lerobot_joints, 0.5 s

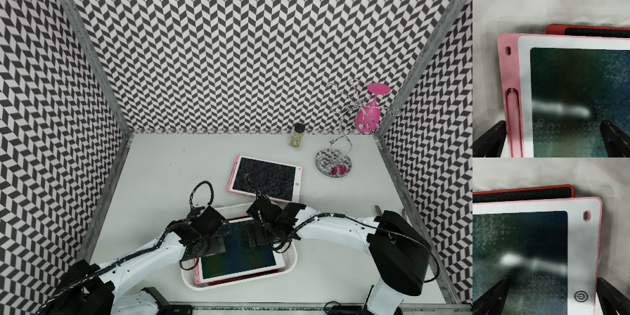R joints 54 102 65 -37 6 43, 232 -17 39, 24 15 -96, 18 -98 -11, 88. L joints -39 70 37 -42 -9 -51, 193 176 44, 28 -5 -96, 21 -97 11, 89. Camera -120 75 882, 63 0 -77, 1 -100 0
{"right_j1.pos": 53.9, "right_j2.pos": 101.6, "right_j3.pos": 64.7, "right_j4.pos": -37.5, "right_j5.pos": 6.2, "right_j6.pos": 43.5, "right_grip.pos": 96, "left_j1.pos": -39.4, "left_j2.pos": 69.8, "left_j3.pos": 37.0, "left_j4.pos": -41.6, "left_j5.pos": -8.9, "left_j6.pos": -51.1, "left_grip.pos": 98}

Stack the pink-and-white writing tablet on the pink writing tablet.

{"right_j1.pos": 51.4, "right_j2.pos": 91.1, "right_j3.pos": 71.7, "right_j4.pos": -44.1, "right_j5.pos": -4.6, "right_j6.pos": 41.6, "right_grip.pos": 96, "left_j1.pos": -35.8, "left_j2.pos": 60.5, "left_j3.pos": 48.5, "left_j4.pos": -50.0, "left_j5.pos": 1.4, "left_j6.pos": -48.1, "left_grip.pos": 97}
